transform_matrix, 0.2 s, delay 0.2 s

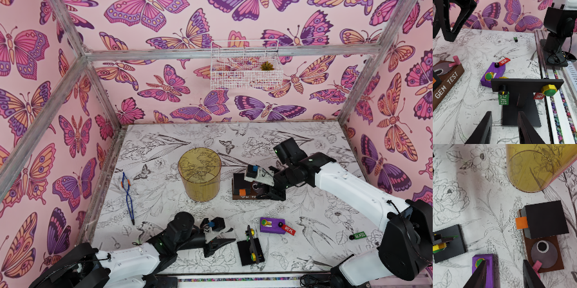R 266 -75 162, 9 56 -82, 99 -17 0, 38. L 136 31 116, 17 -93 -32, -98 -18 0, 29. Camera -117 66 887, 64 0 -77, -2 -100 -2
right matrix: 0.137 0.986 0.095 0.266 0.812 -0.166 0.560 -0.075 0.567 0.000 -0.823 0.162; gripper: 0.038
left matrix: 0.058 -0.984 0.169 0.136 -0.310 -0.178 -0.934 0.031 0.949 0.002 -0.315 0.116; gripper: 0.029

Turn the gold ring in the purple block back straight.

right matrix: 0.139 0.989 0.042 0.224 0.961 -0.145 0.237 -0.098 0.241 0.007 -0.971 0.108
left matrix: 0.059 -0.984 0.168 0.136 -0.311 -0.178 -0.934 0.031 0.949 0.003 -0.317 0.116; gripper: 0.030
